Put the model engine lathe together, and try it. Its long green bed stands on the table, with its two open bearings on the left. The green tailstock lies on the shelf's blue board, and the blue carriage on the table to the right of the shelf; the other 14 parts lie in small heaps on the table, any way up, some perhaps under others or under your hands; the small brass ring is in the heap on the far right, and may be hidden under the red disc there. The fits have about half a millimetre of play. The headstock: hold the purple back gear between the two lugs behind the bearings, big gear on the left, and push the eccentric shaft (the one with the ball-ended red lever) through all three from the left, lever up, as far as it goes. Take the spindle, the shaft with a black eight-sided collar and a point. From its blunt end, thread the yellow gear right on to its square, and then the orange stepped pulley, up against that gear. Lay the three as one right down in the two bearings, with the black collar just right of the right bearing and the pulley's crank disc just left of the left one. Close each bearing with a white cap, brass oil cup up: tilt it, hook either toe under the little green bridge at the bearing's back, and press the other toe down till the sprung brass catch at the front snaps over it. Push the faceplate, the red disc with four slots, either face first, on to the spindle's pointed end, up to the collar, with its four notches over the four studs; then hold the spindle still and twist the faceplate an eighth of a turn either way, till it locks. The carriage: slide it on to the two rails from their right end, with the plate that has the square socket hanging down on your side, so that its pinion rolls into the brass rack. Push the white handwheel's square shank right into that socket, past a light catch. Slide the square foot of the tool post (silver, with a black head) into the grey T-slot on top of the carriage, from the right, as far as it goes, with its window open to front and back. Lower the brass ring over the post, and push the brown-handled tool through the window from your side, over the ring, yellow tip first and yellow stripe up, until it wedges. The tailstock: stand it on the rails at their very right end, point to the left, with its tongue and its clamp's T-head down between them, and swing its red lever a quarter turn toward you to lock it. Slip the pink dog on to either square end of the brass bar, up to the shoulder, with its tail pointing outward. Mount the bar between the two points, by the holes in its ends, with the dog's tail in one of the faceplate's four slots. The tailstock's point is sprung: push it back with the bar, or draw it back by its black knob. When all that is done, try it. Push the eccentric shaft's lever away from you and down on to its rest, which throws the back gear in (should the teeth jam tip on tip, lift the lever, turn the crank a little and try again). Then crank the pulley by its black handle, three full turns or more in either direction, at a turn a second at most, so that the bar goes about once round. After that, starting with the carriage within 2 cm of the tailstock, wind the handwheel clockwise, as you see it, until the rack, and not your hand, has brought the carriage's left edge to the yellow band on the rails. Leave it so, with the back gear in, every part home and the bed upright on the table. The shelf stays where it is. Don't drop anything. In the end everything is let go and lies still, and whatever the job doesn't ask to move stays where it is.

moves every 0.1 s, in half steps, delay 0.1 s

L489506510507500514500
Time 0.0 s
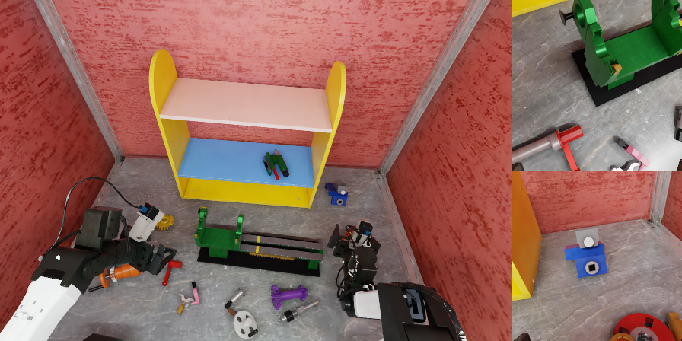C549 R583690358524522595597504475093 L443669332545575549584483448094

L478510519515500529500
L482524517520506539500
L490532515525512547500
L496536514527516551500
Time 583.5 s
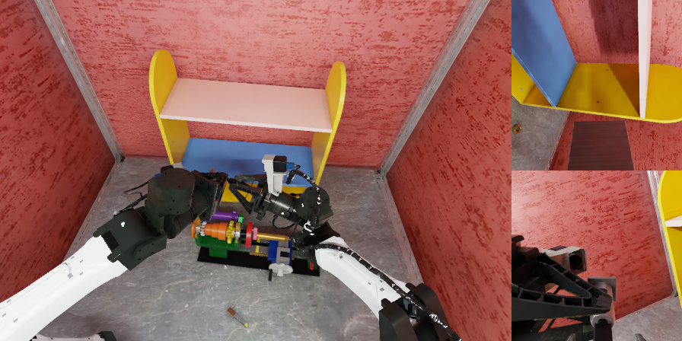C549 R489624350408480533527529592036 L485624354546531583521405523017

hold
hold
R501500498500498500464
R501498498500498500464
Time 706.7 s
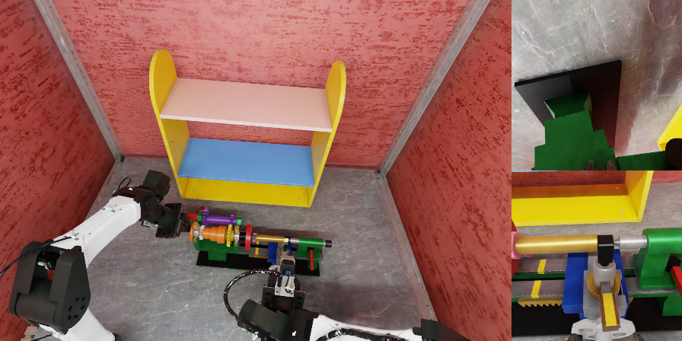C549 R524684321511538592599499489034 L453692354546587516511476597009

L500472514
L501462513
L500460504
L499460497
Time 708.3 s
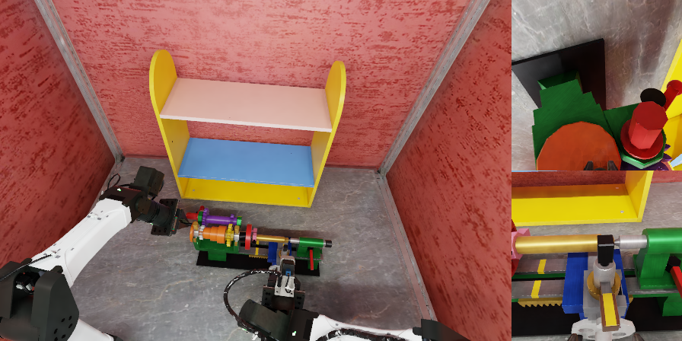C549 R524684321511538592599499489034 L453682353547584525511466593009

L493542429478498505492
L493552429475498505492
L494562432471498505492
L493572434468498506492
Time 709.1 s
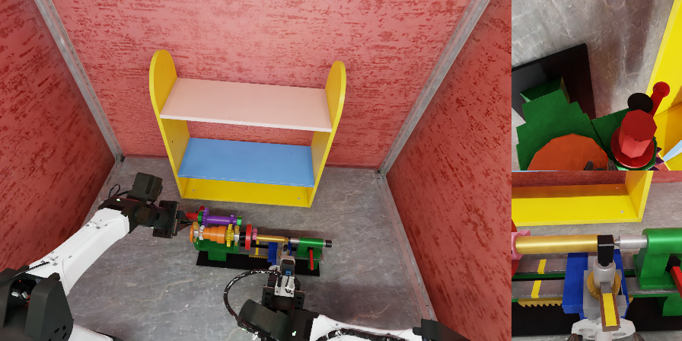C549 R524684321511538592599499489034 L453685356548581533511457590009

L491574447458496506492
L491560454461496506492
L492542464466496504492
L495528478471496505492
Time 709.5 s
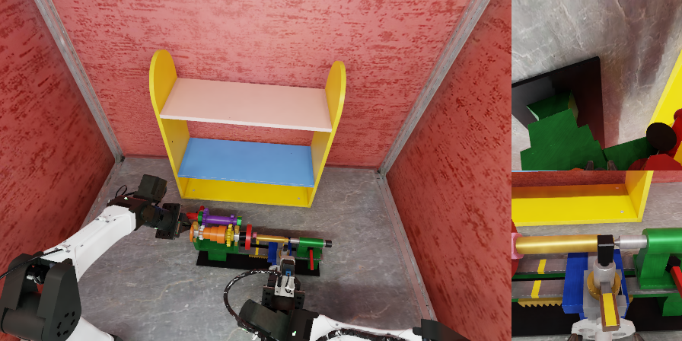C549 R524684321511538592599499489034 L453691356548584526511465593009

L497518486475498505492
L497512493481498504492
L496502500485496505492
L497494505491498503492
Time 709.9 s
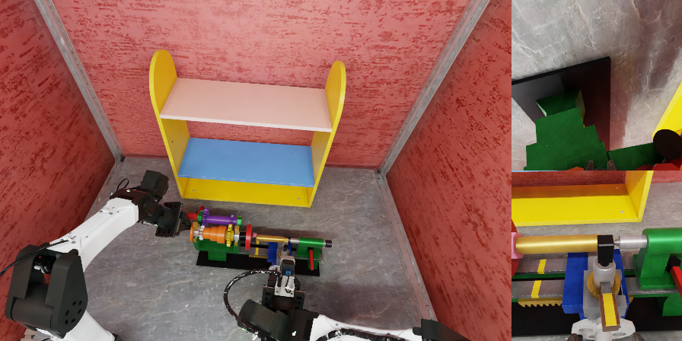C549 R524684321511538592599499489034 L453691356547586519511473596009

L498484506495498504492
L501474506
L501476506
L500482504
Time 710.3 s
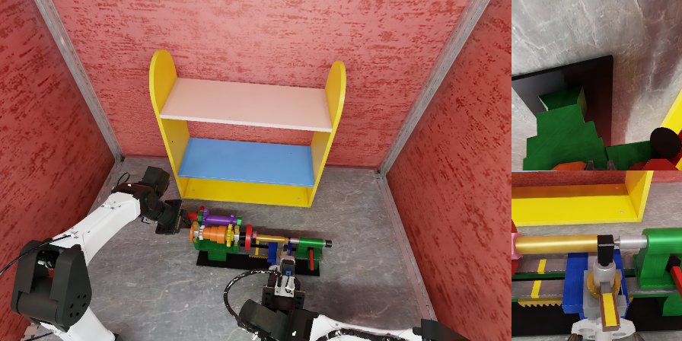C549 R524684321511538592599499489034 L453689356546587517512475596009

L499488502
L499490502
L499490502
L499490502
L499490502
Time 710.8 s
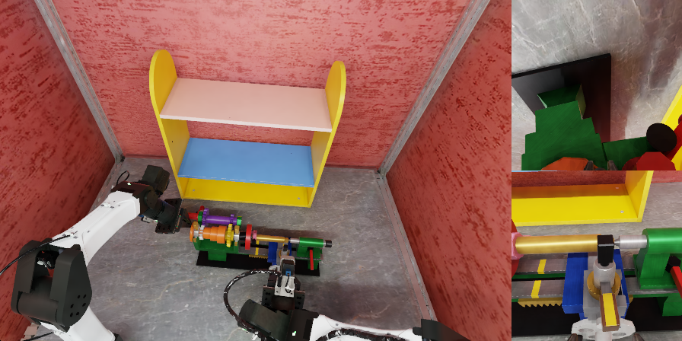C549 R524684321511538592599499489034 L453689356546587517512475596009

L499490502
L499492502
L497494501
L497496501
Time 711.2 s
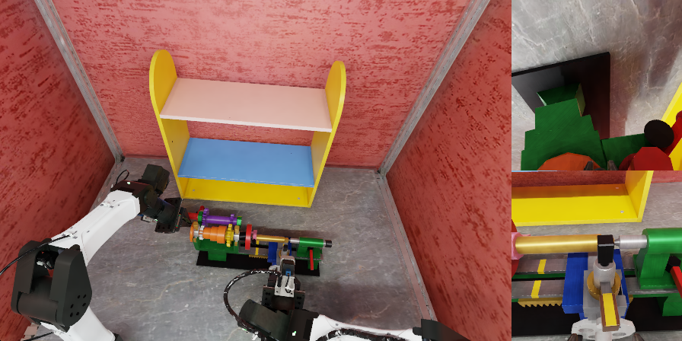C549 R524684321511538592599499489034 L453688356546587517512476596009

L497496501
L497496501
L497496501
L497496501
L497496501
L499496502
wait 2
L498488499
L499480494
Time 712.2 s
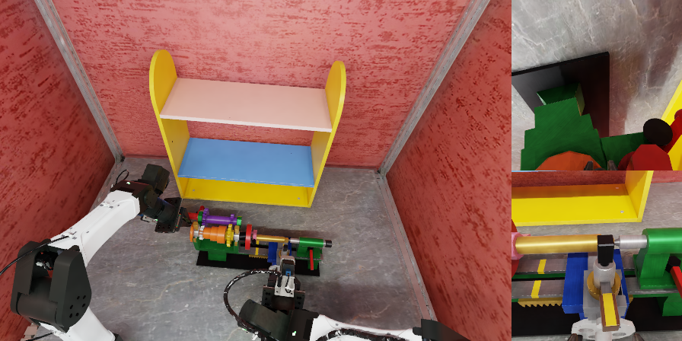C549 R524684321511538592599499489034 L453688356546587517511475596009

L500472488
L499470483
L499474476
L498476470
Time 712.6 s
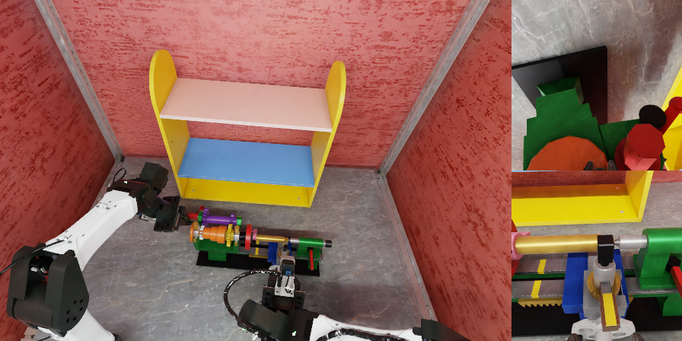C549 R524684321511538592599499489034 L453684355546587518511474596009

L498482463
L497486460
L498494456
L497500453
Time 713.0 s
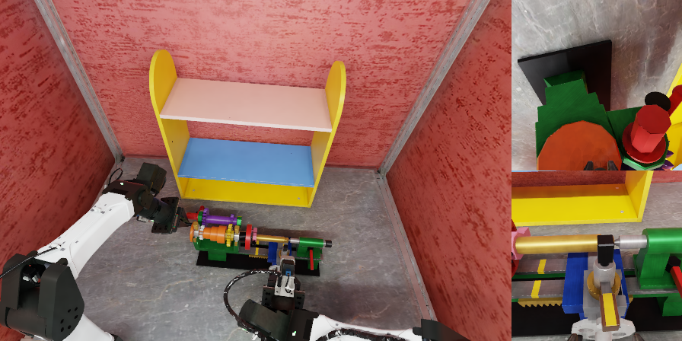C549 R524684321511538592599499489034 L453682352546587519511473596009

L496510450
L496518447493500500492
L496526447488500500492
L497536446486500500492
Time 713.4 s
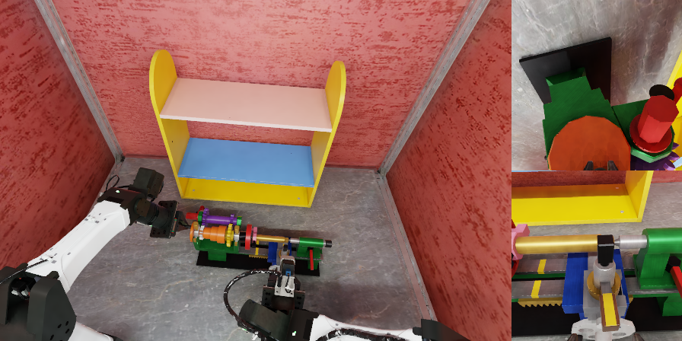C549 R524684321511538592599499489034 L453682351546586524511468594009

L496546447481500500492
L496556447478500500492
L495564452476500501492
L496574455473500502492
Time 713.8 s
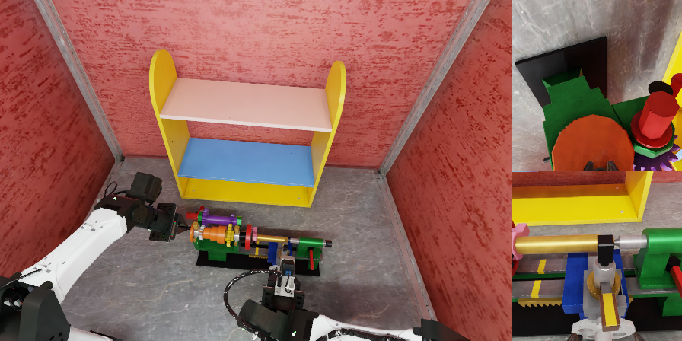C549 R524684321511538592599499489034 L453682350547584529510462592009

L496582462470500502492
L496590466467500503492
L496594469465500503492
L495598471462500504492
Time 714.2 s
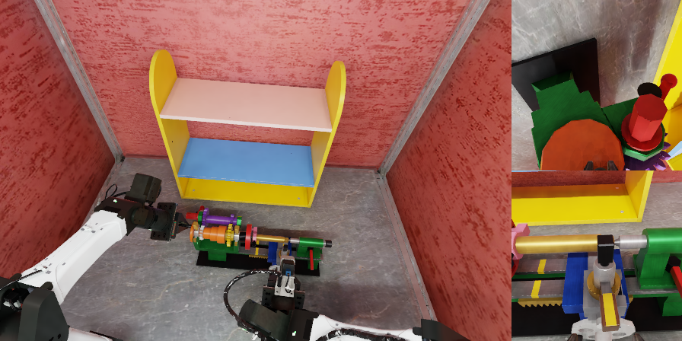C549 R524684321511538592599499489034 L453683354547582533510458590009

L494596468459500505492
L496588466459500505492
L497574465459502505492
L498558470463502502492
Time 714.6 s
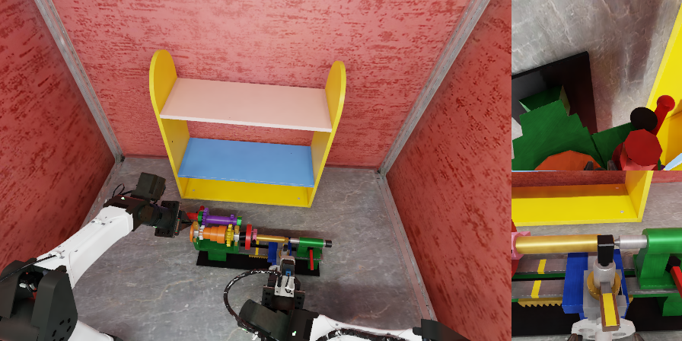C549 R524684321511538592599499489034 L453688357546583531510461591009

L499544476466502502492
L501536484471502501492
L502528489474502500492
L500518496478502500492
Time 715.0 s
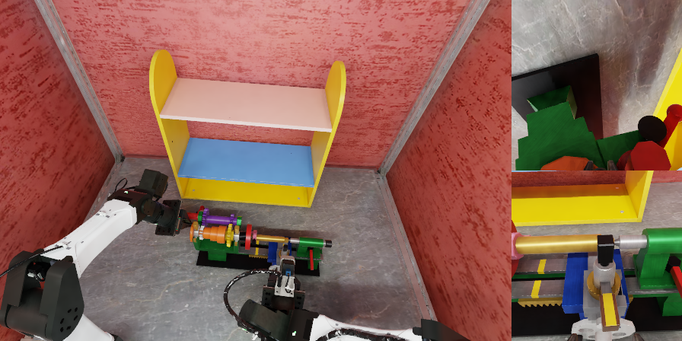C549 R524684321511538592599499489034 L453688357546585525511467594009

L502508497482502498492
L501500498487502499492
L502494497491502499492
L503494495492502497492
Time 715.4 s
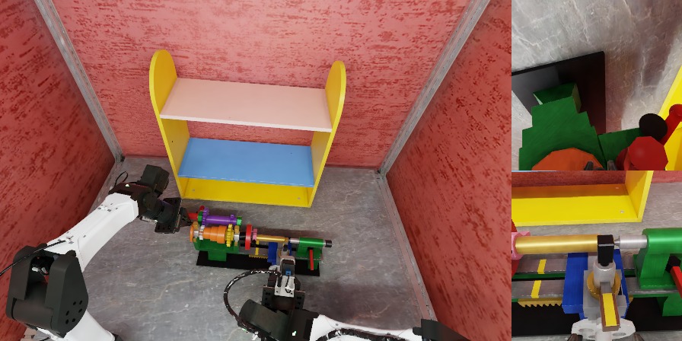C549 R524684321511538592599499489034 L453686356545587520511472596009

L502502497494502498492
L502506497494502498492
L502506497
L502508497
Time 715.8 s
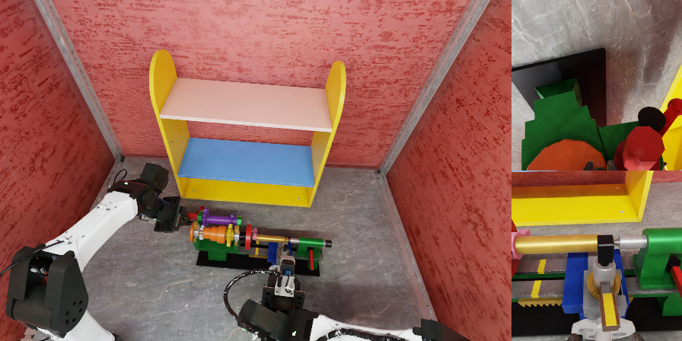C549 R524684321511538592599499489034 L453685356545587519511473596009

L502508497
L502508497
L502508497
L502508497
L501508498
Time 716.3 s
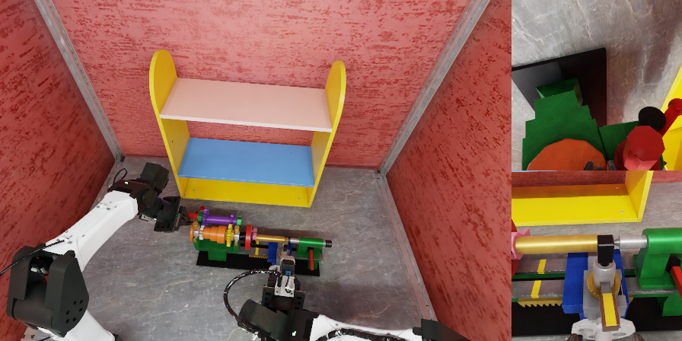C549 R524684321511538592599499489034 L453685356545587519511474596009

L501508498
L501508498
L501508498
L501506498
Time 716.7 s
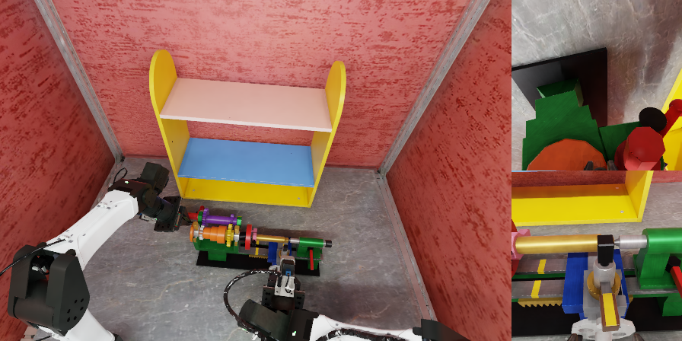C549 R524684321511538592599499489034 L453686356545587518511475596009

L501506498
L499506497
L499506497
L499504497
L499504497
L499506497
L499504497
L499504497
L499504497
L499504497
L501502498
L503500499
L501500498500500500523
L503500499500500500523
L501498498498498499518
L503498502497492498500
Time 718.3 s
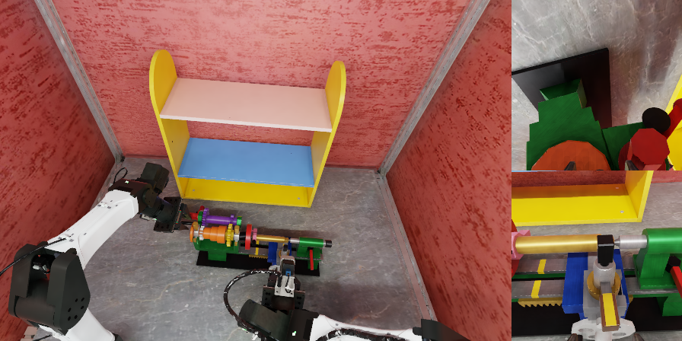C549 R524684321511538592599499489034 L453686356545587517516473595030

L503498502497490498500
L503498502495490497500
L503498502497490498500
L503498502497492498500
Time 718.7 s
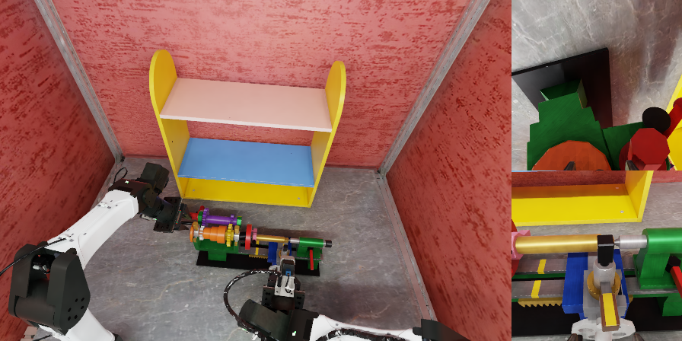C549 R524684321511538592599499489034 L453686356546587517514474595031

L502498501498494499500
hold
hold
hold
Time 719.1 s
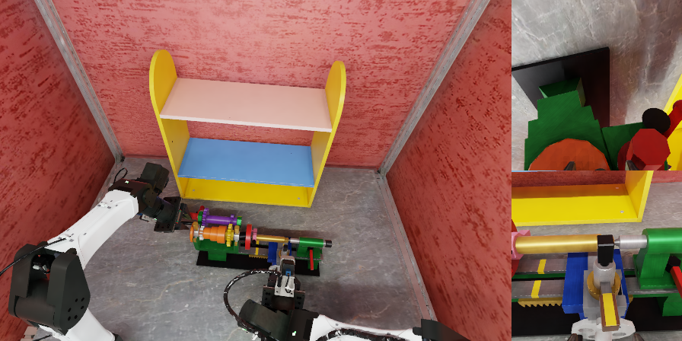C549 R524684321511538592599499489034 L453686356546587517511475596031

hold
L499498502502500501470
L499498502502500501470
L499500494498502499488
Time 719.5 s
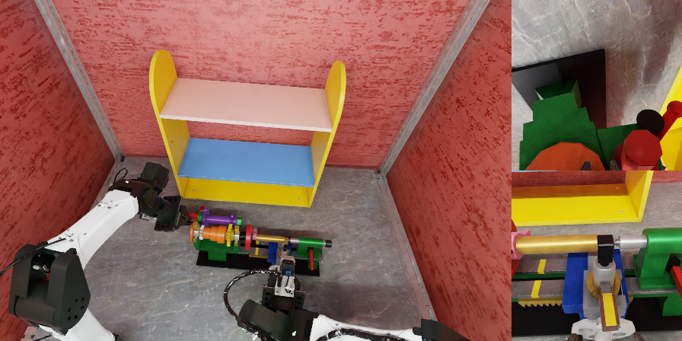C549 R524684321511538592599499489034 L453686356545587518510475596009

L501498498500502500492
L501498498500502500492
L502498497500502500492
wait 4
L501494491
L500490486498502499492
L498486477
L497482467
L498478458
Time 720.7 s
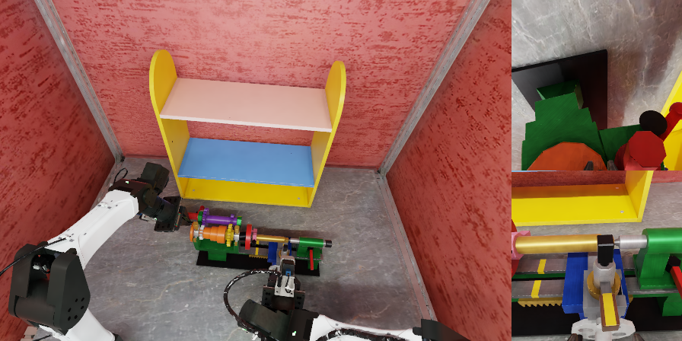C549 R524684321511538592599499489034 L453686356545587518510474596009

L496478450
L496484447
L496490447493500500492
L496496447492500502492
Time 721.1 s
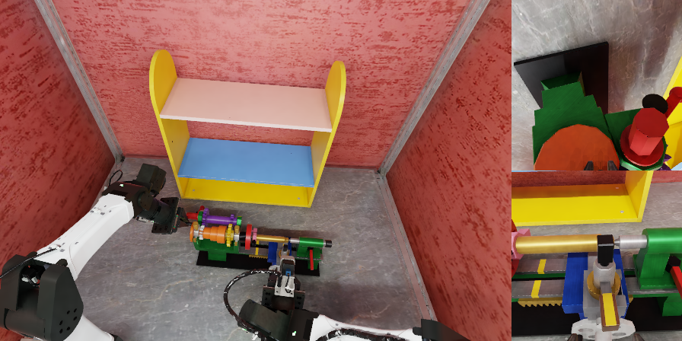C549 R524684321511538592599499489034 L453682353546586521510472595009

L496498447490500501492
L496502447490500501492
L495504449490502501492
L496508450490502501492
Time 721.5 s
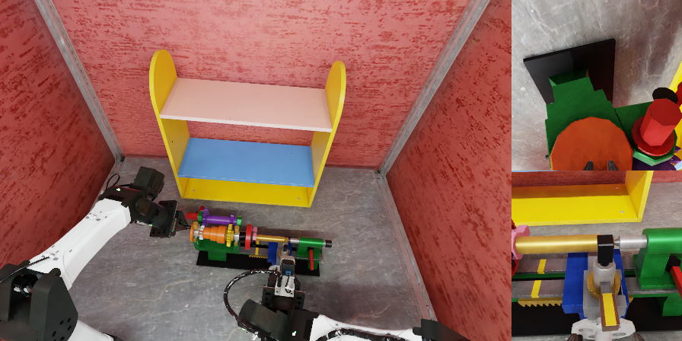C549 R524684321511538592599498489034 L453682350546586521510471595009

L495510452490502501492
L495514452490500501492
L497516453487502501492
L496520455487502501492
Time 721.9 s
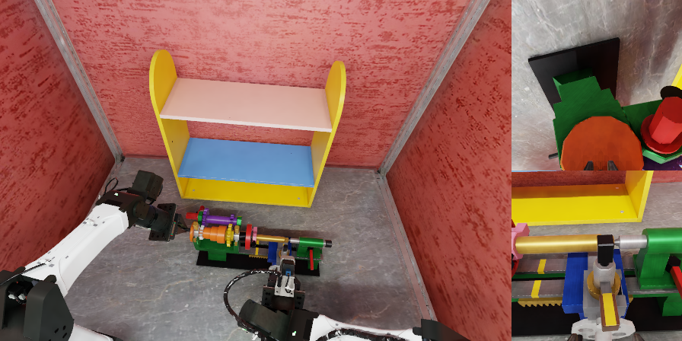C549 R524684321511538592599499489034 L452683348546586522510470595009

L496524457487502501492
L497528460487502501492
L498532463486502503492
L499538468486502503492
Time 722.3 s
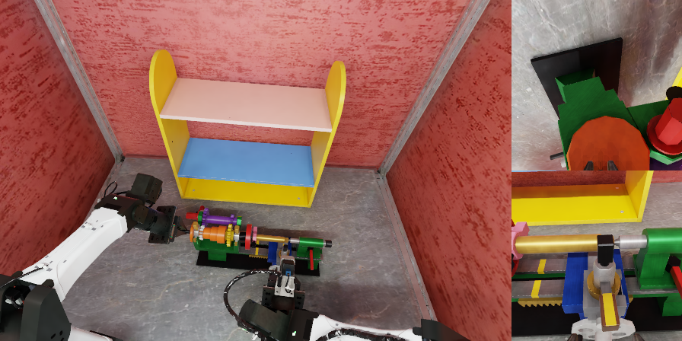C549 R524684321511538592599498489034 L452683347546585523510469594009

L497542472484502502492
L498548477483502504492
L497554482483502504492
L498558489483500504492
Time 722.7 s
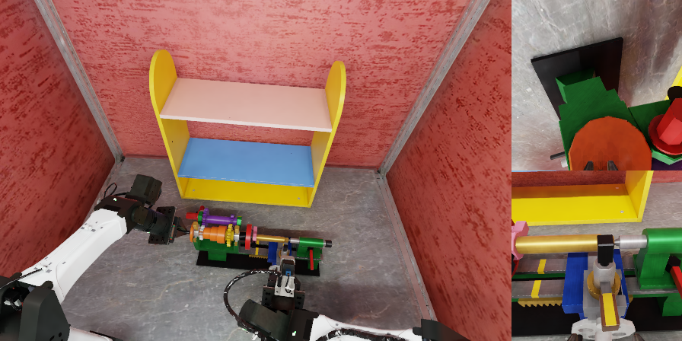C549 R524684321511538592599498489034 L452683347547585524510468594009

L498564496483500504492
L499568502485500505492
L499572509485502505492
L499570516487502506492
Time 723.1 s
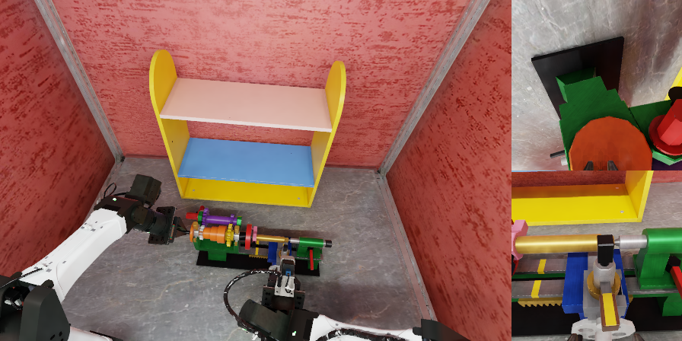C549 R524684321511538592599498489034 L452683347548585523509469595009

L501572524490502505492
L502572530491502506492
L502574537494502506492
L502574544496502507492
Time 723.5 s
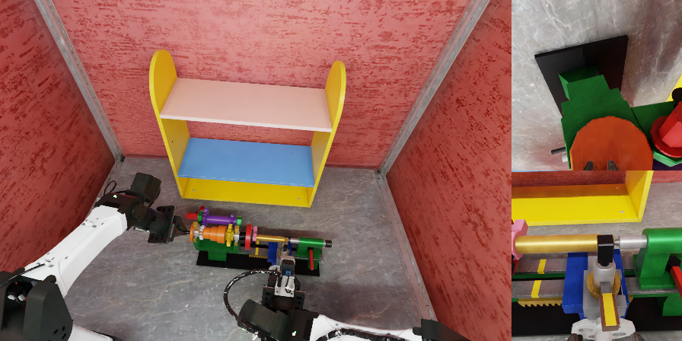C549 R524684321511538592599498489034 L452683347549585519509473596009

L503576552497502508492
L504574557502502508492
L504572564505502508492
L503570569509502508492
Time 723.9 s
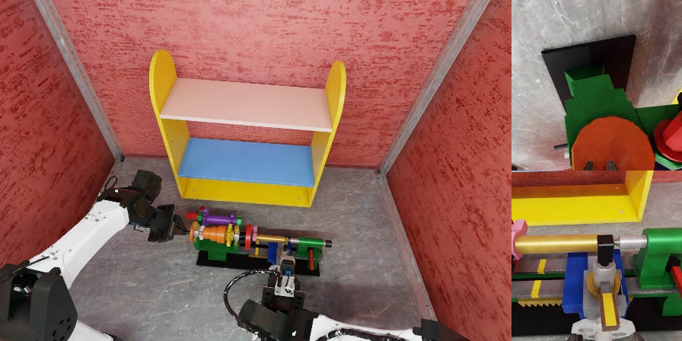C549 R524684321511538592599498489034 L452683347549586514509479597009

L506568573511502509492
L505564577513502509492
L506560580516502508492
L505554581519500507492
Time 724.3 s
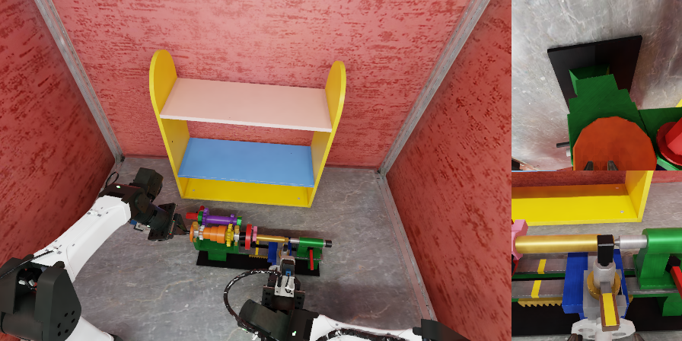C549 R524684321511538592599498489034 L452683347549587510509483598009

L505550581522500507492
L505544581523502508492
L506538580523502508492
L505534577523502508492
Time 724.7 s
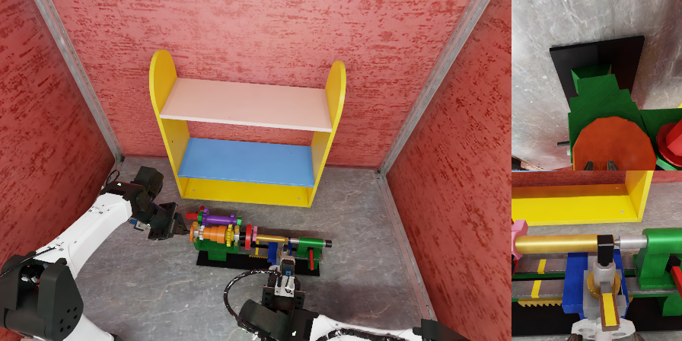C549 R524684321511538592599498489034 L452683347549587509509485598009

L504528571525500506492
L504532571525502506492
L504536571523502508492
L504536571523500508492
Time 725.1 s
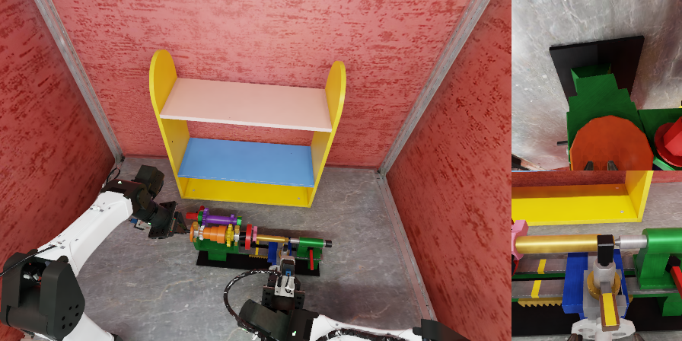C549 R524684321511538592599498489034 L453683347549587508509485598009

L504538571523500508492
L502540563519502507492
L499538523505500508492
L499512502
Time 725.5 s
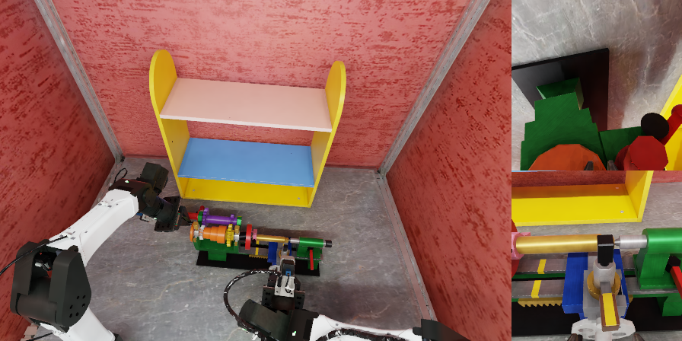C549 R524684321511538592599498489034 L453689357547587515510477597009

L500496500
L499492502
L500492500
L500492500
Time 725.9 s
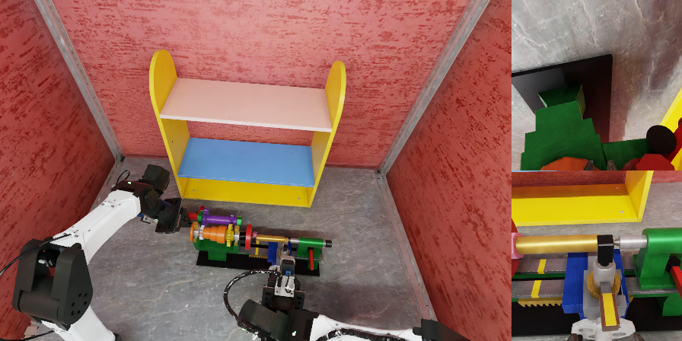C549 R524684321511538592599498489034 L453689356546587516510477597009

L500492500
L500492500
L500492500
L500494500
